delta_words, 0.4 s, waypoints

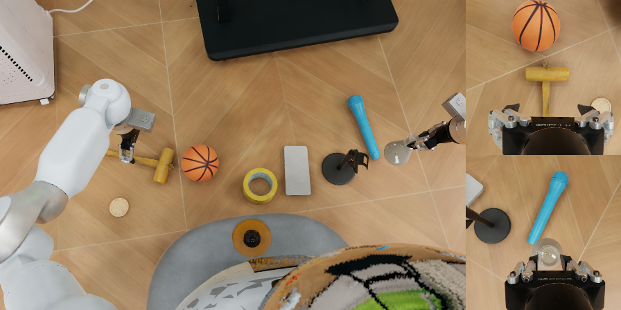R 538 1081 419, -18 96 20, 77 1 64, 38. L -273 1077 400, 1 100 0, -25 1 -97, 101. Camera 1244, 0 94 33, 100 0 0

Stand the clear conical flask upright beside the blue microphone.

R right 17 down 12 near 18 tipright 1 close 38 L left 1 near 1 tipaway 0 open 1
